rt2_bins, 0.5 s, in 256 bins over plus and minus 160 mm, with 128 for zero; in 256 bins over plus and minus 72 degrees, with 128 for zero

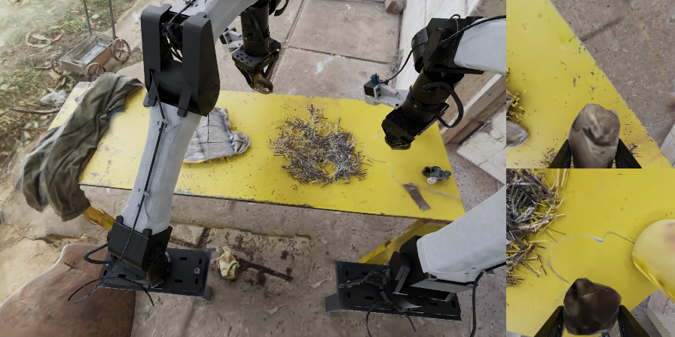R 309 -270 73, 11 -12 -99, 66 -73 17, 52. L 461 60 85, 3 -2 -100, 77 -63 4, 41. Camera -75 13 542, 51 7 -86, 8 -100 -3

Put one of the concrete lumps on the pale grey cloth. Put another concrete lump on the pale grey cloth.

0 127 128 127 128 128 127 151 128 128 127 128 128 128 201
